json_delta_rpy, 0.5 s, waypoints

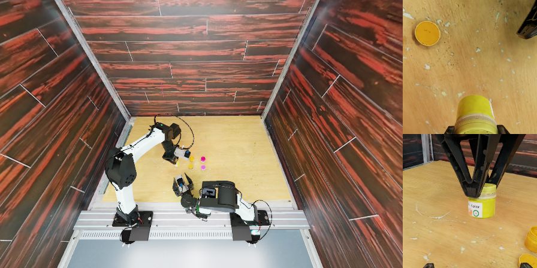R 198 67 90, 92 39 -6, 40 -91 9, 62. L 283 99 124, -20 -17 -97, -96 25 15, 31. Camera -112 -56 884, 62 0 -79, 0 -100 0

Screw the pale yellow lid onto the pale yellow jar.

{"right": {"position": {"x": 0.5, "y": -1.5, "z": -3.9}, "rotation": {"roll": -1.7, "pitch": -0.7, "yaw": -1.0}}, "left": {"position": {"x": -15.0, "y": -90.1, "z": -23.4}, "rotation": {"roll": 6.1, "pitch": -4.9, "yaw": 2.3}, "grip": 0.19}}
